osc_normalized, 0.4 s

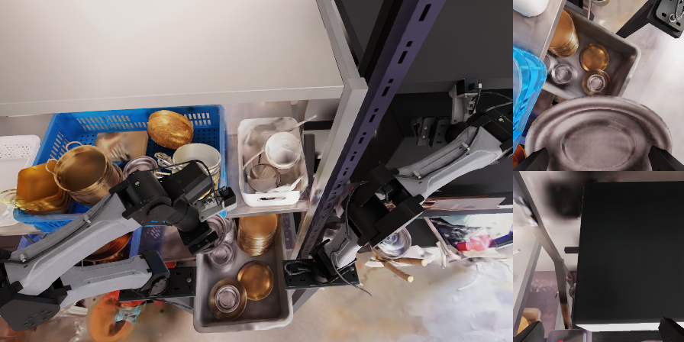R 270 -505 773, 84 -1 -54, -1 -100 1, 92. L 78 71 636, 2 -30 -95, -89 -43 12, 81. Camera -175 -36 1307, 53 -3 -85, -7 -100 0

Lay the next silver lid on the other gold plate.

[0.000, 0.000, 0.000, 0.000, 0.000, 0.000, -1.00, -0.064, -0.201, -0.202, 0.088, 0.094, -0.110, -1.00]
